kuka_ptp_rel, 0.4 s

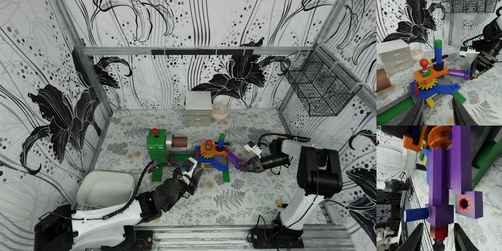R joints -9 106 60 -68 -59 -45, 266 -205 96, -5 88 -47, 35 -43 -84, 42. L joints -66 60 26 23 -24 -7, 211 21 218, 76 -63 -17, -64 -77 1, 35. Camera -125 60 884, 64 -1 -77, -1 -100 0

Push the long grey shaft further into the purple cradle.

R: PTP_REL {A1 -0.04, A2 0.03, A3 -0.06, A4 -0.12, A5 0.01, A6 -0.04}
R: GRIP(38.4)
L: GRIP(34.6)
